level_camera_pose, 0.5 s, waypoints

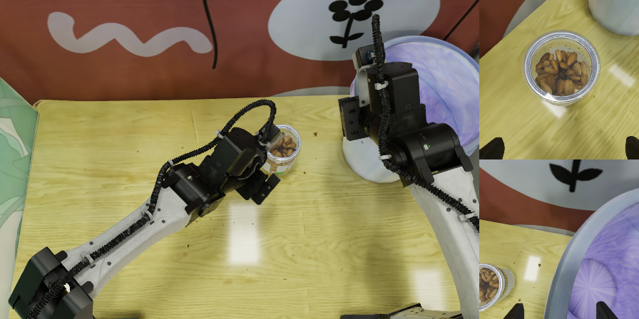R 220 693 344, -2 74 67, 97 -14 18, 56. L 36 825 273, 46 76 45, 71 -1 -71, 94. Camera 981, 0 95 32, 100 0 0
R555673336498574567597486518056 L509706318546576545571499429094

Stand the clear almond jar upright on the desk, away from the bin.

R554655326488567573599499517055 L521716331546576546571499429094
